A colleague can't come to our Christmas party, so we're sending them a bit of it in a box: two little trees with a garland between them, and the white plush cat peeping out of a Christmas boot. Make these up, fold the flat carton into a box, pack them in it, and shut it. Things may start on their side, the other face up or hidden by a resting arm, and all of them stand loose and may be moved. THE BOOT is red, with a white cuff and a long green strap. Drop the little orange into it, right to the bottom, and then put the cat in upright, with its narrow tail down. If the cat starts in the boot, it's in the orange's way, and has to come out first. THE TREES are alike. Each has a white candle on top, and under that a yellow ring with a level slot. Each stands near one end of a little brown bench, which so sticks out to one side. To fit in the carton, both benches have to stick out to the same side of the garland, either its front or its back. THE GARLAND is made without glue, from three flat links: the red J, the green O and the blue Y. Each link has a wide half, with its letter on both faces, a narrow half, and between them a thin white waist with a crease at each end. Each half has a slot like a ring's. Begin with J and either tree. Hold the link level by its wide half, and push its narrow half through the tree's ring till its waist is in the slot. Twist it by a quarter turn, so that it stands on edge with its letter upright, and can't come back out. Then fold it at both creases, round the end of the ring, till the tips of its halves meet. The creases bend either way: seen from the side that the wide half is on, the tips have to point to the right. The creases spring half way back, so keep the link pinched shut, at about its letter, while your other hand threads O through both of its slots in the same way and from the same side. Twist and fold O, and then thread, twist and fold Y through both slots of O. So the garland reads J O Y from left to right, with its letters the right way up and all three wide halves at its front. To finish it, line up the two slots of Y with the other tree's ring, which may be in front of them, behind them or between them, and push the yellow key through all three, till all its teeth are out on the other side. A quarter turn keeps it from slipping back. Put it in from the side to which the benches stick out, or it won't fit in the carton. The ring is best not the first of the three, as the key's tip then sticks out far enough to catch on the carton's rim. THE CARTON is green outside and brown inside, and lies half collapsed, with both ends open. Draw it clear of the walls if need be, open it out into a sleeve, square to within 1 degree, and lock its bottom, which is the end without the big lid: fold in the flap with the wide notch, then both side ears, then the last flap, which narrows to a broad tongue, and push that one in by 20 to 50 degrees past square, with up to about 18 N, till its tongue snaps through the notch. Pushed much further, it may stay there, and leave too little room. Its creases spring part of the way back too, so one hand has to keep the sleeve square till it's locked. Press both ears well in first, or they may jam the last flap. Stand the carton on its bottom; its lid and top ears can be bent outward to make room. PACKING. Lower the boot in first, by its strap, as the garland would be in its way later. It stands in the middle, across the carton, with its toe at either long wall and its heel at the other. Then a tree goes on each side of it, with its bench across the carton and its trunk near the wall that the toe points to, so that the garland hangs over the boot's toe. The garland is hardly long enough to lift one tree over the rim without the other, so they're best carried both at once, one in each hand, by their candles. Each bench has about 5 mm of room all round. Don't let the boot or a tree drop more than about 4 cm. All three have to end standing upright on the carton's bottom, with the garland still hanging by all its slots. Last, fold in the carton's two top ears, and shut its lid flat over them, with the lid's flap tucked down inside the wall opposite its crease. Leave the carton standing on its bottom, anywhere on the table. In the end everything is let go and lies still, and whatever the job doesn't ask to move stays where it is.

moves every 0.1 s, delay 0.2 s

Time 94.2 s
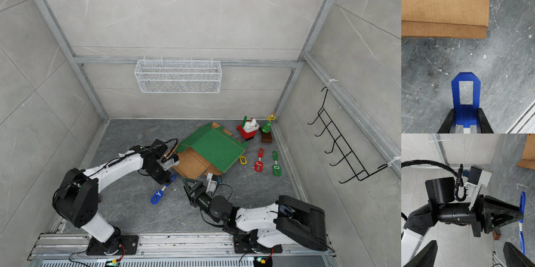C550 R490675323426499567499600501074 L469704337540592496570467437025

L508470511495487473490
L507470511496486473490
L507469511496487473490
L508468512496487472490
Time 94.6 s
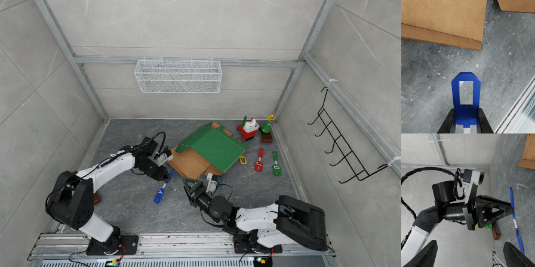C550 R490675323426499567499600501074 L469700340560580498570446453025

L508467513497487472490
L507466513497486472490
L506464514497486472490
L506462515498487472490
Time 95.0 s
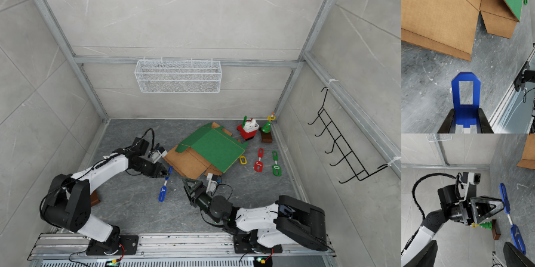C550 R490675323426499567500600501074 L469696342576565504563429468025

L505462516498487472490
L505462516499487472490
L504461516499487472490
L503459518500487472490
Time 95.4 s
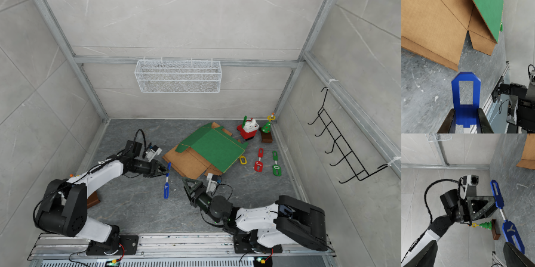C550 R490676323426499567500600501074 L469693345586550512552416481025

L502457519501487472490
L501456519501487472490
L500454519502487472490
L499452519503487473490
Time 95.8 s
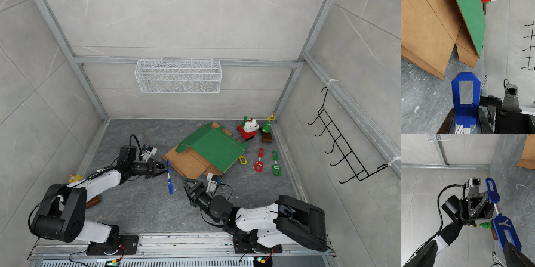C550 R490676323426499567500600501074 L469690348592532523534406496025

L498452520504486473490
L497455520503485474490
L497462516504489480490
L498465511506493487490
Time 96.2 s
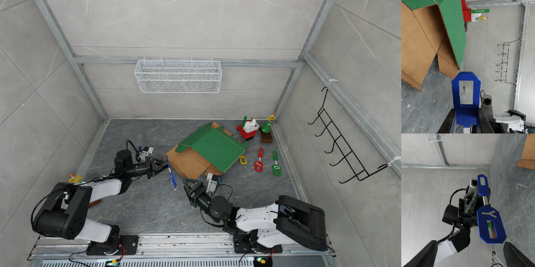C550 R490676323426499567500600501074 L469684352593513536512401505025

L498469507508496492490
L499477504508498495490
L499481503507499497490
L499484502507499498490
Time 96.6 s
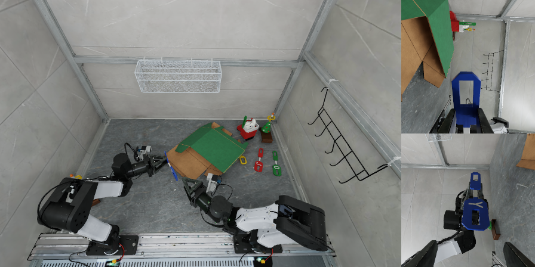C550 R490676323426499567500600501074 L468679354591504541502400505025

L499486502506499498490
L499486502506499498490
L499486502506499498490
L500486502506499498490
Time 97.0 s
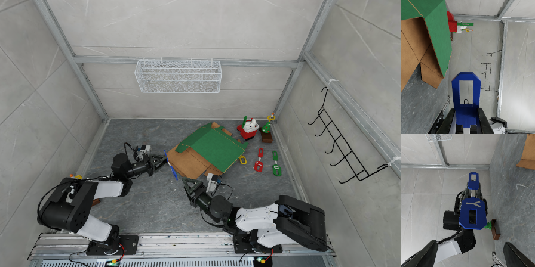C550 R490676323426499567500600501074 L468679354591503541501400505025

L500487501506499499490
L500487501506499499490
L500487501506500499490
L500488501506500499490
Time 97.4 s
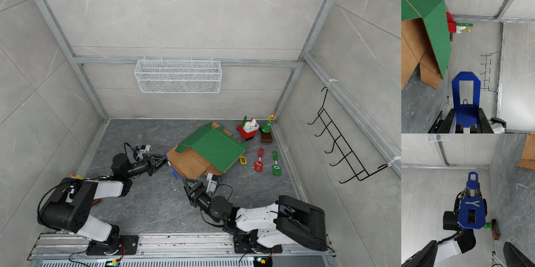C550 R490676323426499567500600501074 L468678355591503542501400505025

L500487501506500499490
L500487501506500499490
L500487501506500499490
L500488501506500499490
L500487501506500499490
L500488501506500499490
L500488501506500499490
L500488501506500499490
L500488501506500499490
L500488501506500499490
L500489501505500499490
L500491501504500499490
L500493501503500499490
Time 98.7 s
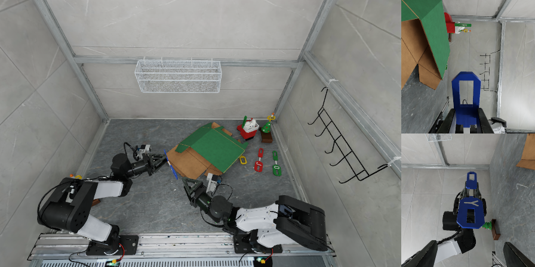C550 R490676323426499567500600501074 L468677355591502542501400502025

L500493501
L500495501
L500496501
L500496501
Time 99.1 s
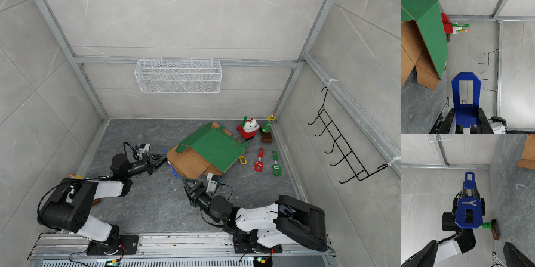C550 R490676323426499567500600501074 L468676355591500542500400500025

L500496501
L500497501
R493499508500499500500 L500496501
R486499515500498500500 L500496501
R480498520499497500500 L500497501
R476494519500495501500 L500497501
R478492513500494502500 L500497501
